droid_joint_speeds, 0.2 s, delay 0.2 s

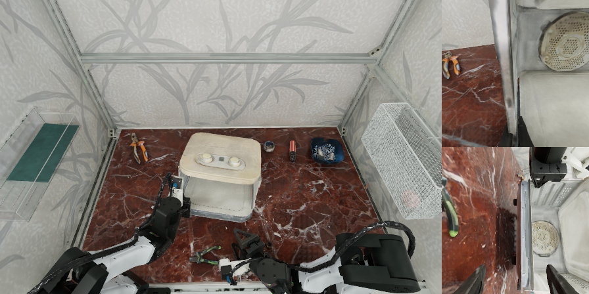R joints 83 91 14 58 43 -60, 156 -1 103, 77 59 -24, 35 -8 93, 63. L joints -32 70 16 31 -23 -5, 319 186 125, 93 -11 -36, -14 -99 -6, 3. Camera -119 48 904, 64 -1 -77, -1 -100 0

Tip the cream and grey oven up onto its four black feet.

[0.00, -0.04, 0.00, -0.07, 0.00, 0.04, 0.32, 0.00, 0.00, 0.00, 0.00, 0.00, 0.01, 1.00]
